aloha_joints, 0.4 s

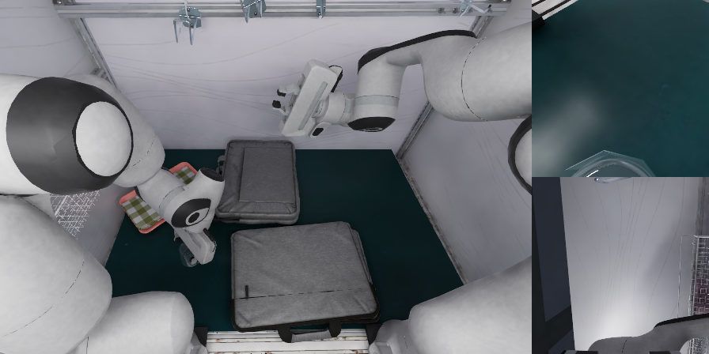R joints 6 3 7 -128 104 80 2, 457 19 469, -19 93 30, 0 31 -95, 24. L joints 8 8 -15 -160 34 136 -125, 266 307 61, -36 40 -84, 74 67 -1, 78. Camera -60 59 792, 65 -1 -76, -1 -100 0
[0.138, 0.137, -0.260, -2.801, 0.587, 2.382, -2.182, 1.00, 0.098, 0.058, 0.125, -2.228, 1.815, 1.394, 0.031, 0.30]

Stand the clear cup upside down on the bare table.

[0.139, 0.134, -0.254, -2.799, 0.596, 2.376, -2.193, 1.00, 0.098, 0.058, 0.125, -2.228, 1.815, 1.394, 0.031, 0.30]
